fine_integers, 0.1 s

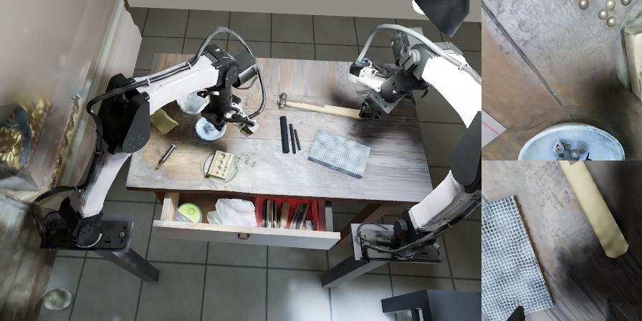R 340 -324 135, 17 23 -96, 78 -63 -1, 50. L 318 74 64, -1 2 -100, -84 54 2, 26. Camera -214 8 886, 45 1 -89, 3 -100 1
33980,-32390,13490,-26877,-12800,-3934,4965,31840,7394,6375,15078,-27523,-397,2574

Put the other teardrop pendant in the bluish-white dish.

33970,-32389,13477,-26874,-12800,-3920,4991,32664,9500,5217,17466,-26050,-411,2360
